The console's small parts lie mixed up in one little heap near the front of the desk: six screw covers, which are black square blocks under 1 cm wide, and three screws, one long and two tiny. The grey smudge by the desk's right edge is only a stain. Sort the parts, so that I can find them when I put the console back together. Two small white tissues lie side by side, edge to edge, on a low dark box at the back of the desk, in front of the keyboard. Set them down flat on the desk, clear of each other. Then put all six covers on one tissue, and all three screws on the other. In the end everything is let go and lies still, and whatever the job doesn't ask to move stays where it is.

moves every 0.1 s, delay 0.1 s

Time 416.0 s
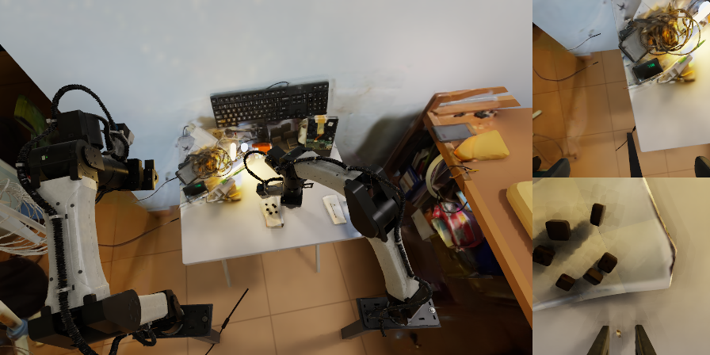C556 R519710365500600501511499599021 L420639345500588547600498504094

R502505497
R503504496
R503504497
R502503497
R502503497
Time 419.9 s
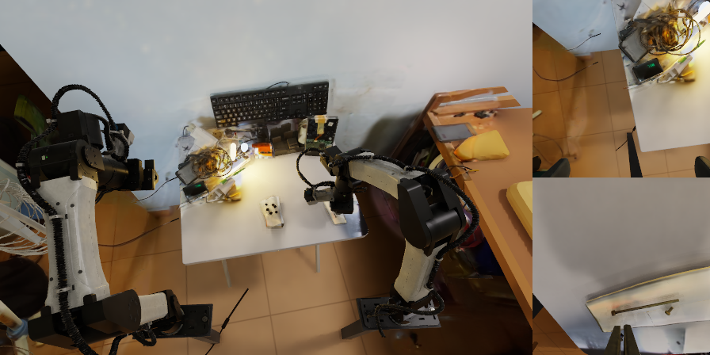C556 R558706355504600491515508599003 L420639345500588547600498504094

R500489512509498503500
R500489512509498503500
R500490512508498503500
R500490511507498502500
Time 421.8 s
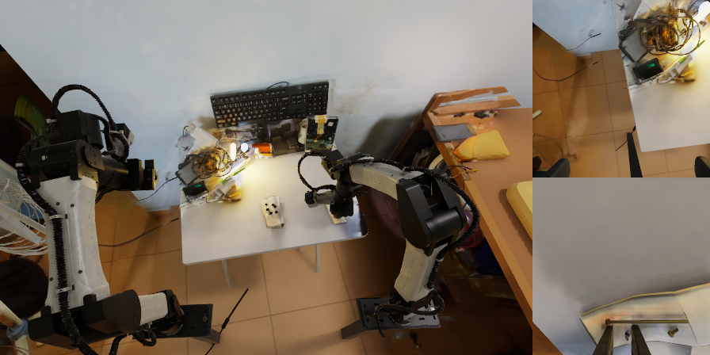C556 R558710355502600493514507599015 L420639345500588547600498504094

R502491511506499501500
R502491511506499501500
R501479510506499501500
R500467506504499500500
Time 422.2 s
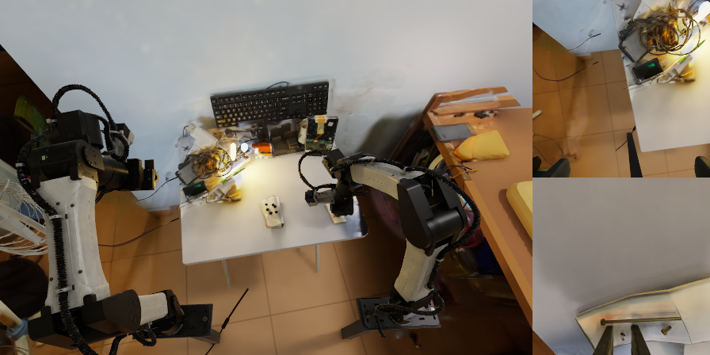C556 R558709356501600495514505599014 L420639345500588547600498504094

R500455499503500500500
R502448494501501500500
R506449479500508503505
R510453468498514505505
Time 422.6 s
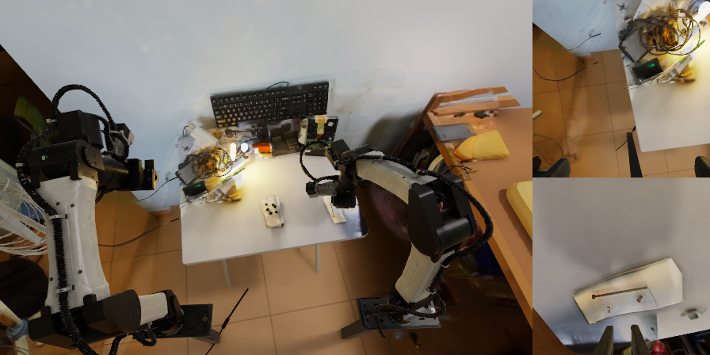C556 R557699360499600503514497599015 L420639345500588547600498504094

R513457458498520507507
R513462451497523509505
R511466447495524511507
R509466449495524512505
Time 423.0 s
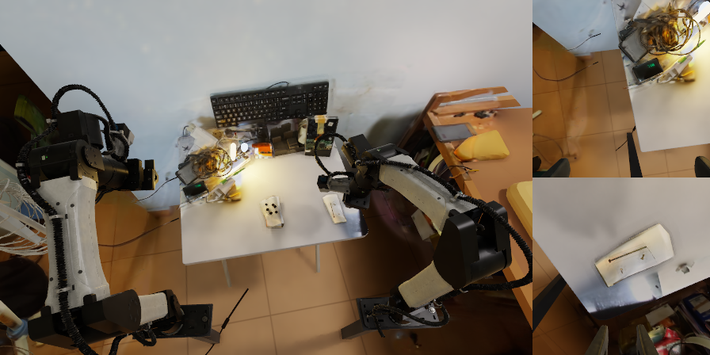C556 R563685352493599511530491595024 L420639345500588547600498504094

R506471455495522512505
R504476459494519511500
R501487468493513508500
R498495477492509505500
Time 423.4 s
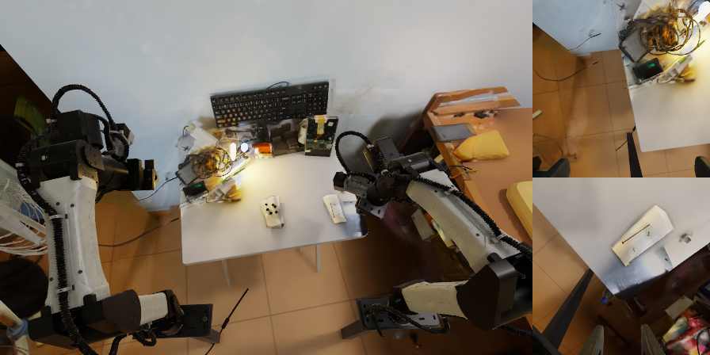C556 R566676344486598516547492588030 L420639345500588547600498504094

R496500483492505503500
R496501485493503503500
R496501486493502503500
R496501487494502503500
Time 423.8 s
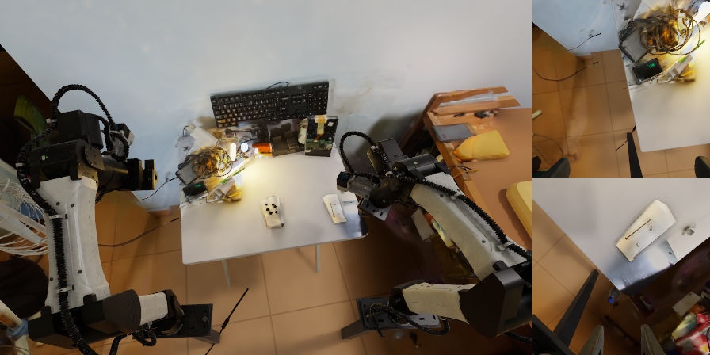C556 R567674341485598516552494585030 L420639345500588547600498504094

R496500489495501502500
R498500493497501502500
R499499496
hold
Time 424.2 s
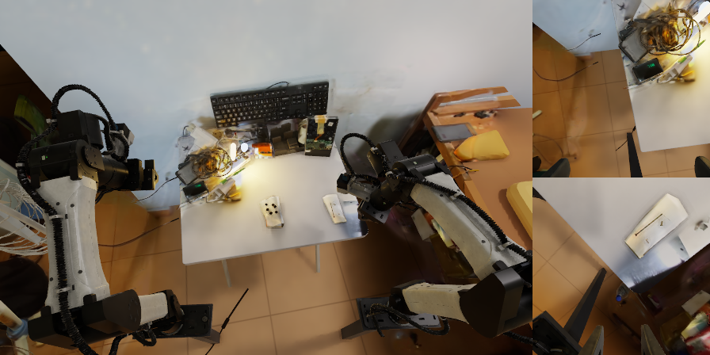C556 R567675338484598511554499584030 L420639345500588547600498504094

hold
hold
hold
hold
hold
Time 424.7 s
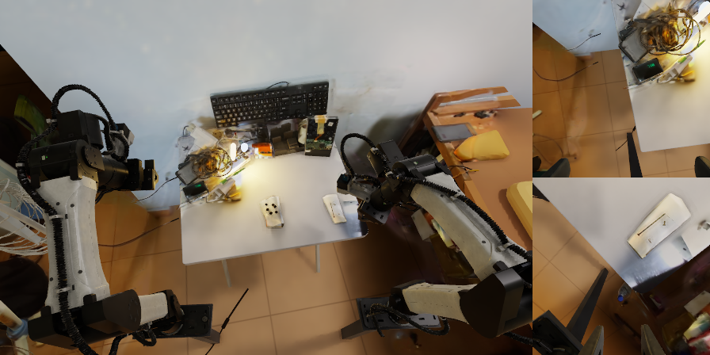C556 R566675338483598510554500584030 L420639345500588547600498504094

hold
hold
hold
hold
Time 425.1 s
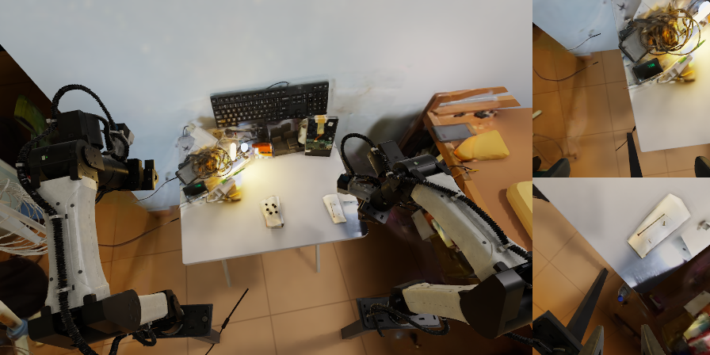C556 R566674338483598511554500584030 L420639345500588547600498504094

hold
hold
hold
hold
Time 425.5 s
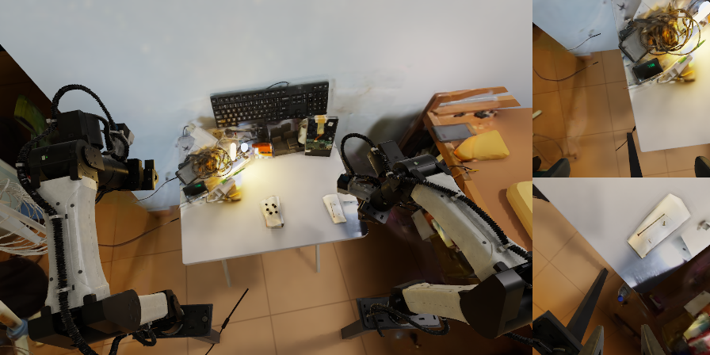C556 R566674338483598511554500584030 L420639345500588547600498504094

done
